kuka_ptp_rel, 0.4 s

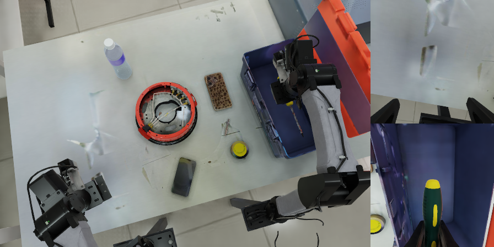R joints -12 101 99 -75 12 -15, 356 -336 190, 16 -24 -96, 0 -97 24, 19. L joints 26 70 65 -70 5 14, 219 326 162, 24 4 -97, 20 -98 1, 89. Camera 153 49 949, 24 -7 -97, -26 -97 0

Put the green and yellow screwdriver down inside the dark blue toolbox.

R: PTP_REL {A1 -6.40, A2 1.93, A3 -1.91, A4 5.27, A5 -1.12, A6 -7.37}
R: GRIP(0.0)
L: GRIP(90.2)
